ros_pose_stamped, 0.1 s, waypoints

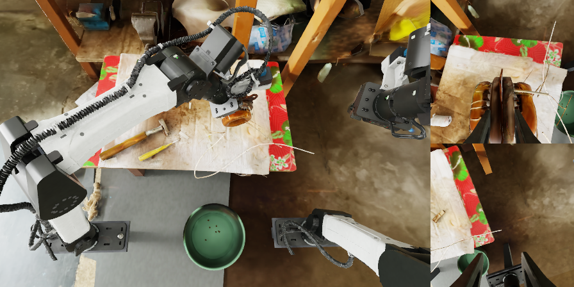R 246 -353 596, 37 -13 -92, -33 -94 0, 45. L 314 -86 526, 25 -54 -80, -96 -21 -17, 27. Camera 0 3 1039, 36 -6 -93, -2 -100 6
right_pose: {position: {x: 0.2459, y: -0.3527, z: 0.5962}, orientation: {x: 0.966, y: -0.164, z: 0.198, w: 0.035}}
right_gripper: {position: 0.0447}
left_pose: {position: {x: 0.3143, y: -0.0856, z: 0.5258}, orientation: {x: 0.722, y: -0.617, z: 0.287, w: 0.129}}
left_gripper: {position: 0.0273}

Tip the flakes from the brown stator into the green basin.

right_pose: {position: {x: 0.2461, y: -0.3528, z: 0.5967}, orientation: {x: 0.967, y: -0.158, z: 0.196, w: 0.036}}
right_gripper: {position: 0.0456}
left_pose: {position: {x: 0.3522, y: -0.0900, z: 0.5542}, orientation: {x: 0.752, y: -0.559, z: 0.336, w: 0.097}}
left_gripper: {position: 0.0000}
